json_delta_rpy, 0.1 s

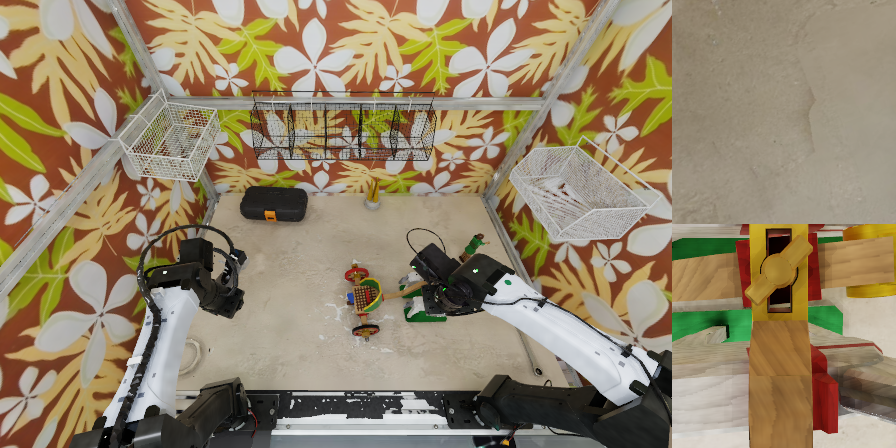R 215 -200 149, 25 -16 -95, 0 -99 17, 13. L 221 324 140, 24 -9 -97, -35 -94 0, 32. Camera -50 65 799, 63 0 -78, 0 -100 0

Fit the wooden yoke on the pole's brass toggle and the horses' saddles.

{"right": {"position": {"x": 0.1, "y": 0.0, "z": -3.3}, "rotation": {"roll": 1.0, "pitch": 0.0, "yaw": -0.1}, "grip": 0.00}}
